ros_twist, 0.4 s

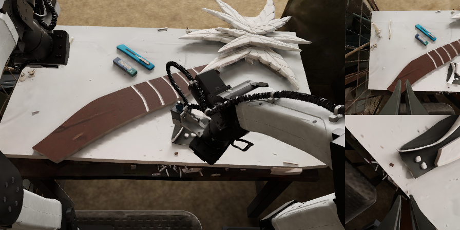R 202 -78 42, 9 15 -98, 79 -61 -2, 17. L 334 257 206, 46 0 -89, 0 -100 0, 9. Camera -117 4 692, 54 0 -84, 2 -100 2

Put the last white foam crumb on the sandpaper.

right_twist: {linear: {x: -0.014, y: -0.009, z: -0.015}, angular: {x: 0.00, y: 0.02, z: -0.03}}
right_gripper: {position: 0.016}
left_twist: {linear: {x: 0.000, y: 0.000, z: 0.000}, angular: {x: 0.00, y: 0.00, z: 0.00}}
left_gripper: {position: 0.008}
